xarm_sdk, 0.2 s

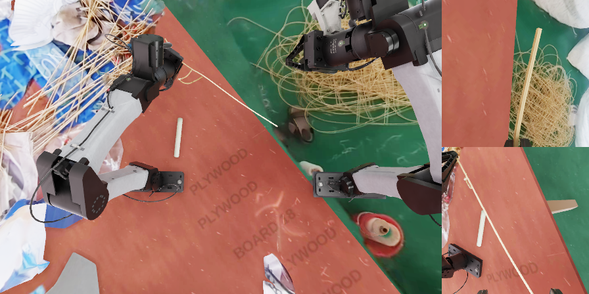R 262 -109 309, 18 58 -79, 16 -81 -56, 41. L 367 212 148, 69 -14 -71, 53 -57 62, 6. Camera -5 -6 844, 15 11 -98, 2 -99 -11
right.set_servo_cartesian([262.3, -109.0, 309.0, -144.6, -14.0, 1.2])
right.set_gripper_position(374)
left.set_servo_cartesian([366.6, 212.3, 148.0, 139.0, -18.6, 58.6])
left.set_gripper_position(55)

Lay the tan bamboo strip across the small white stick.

right.set_servo_cartesian([254.7, -64.0, 306.7, -136.0, -8.1, 1.9])
right.set_gripper_position(367)
left.set_servo_cartesian([352.9, 215.5, 164.7, 130.3, -15.4, 59.2])
left.set_gripper_position(0)
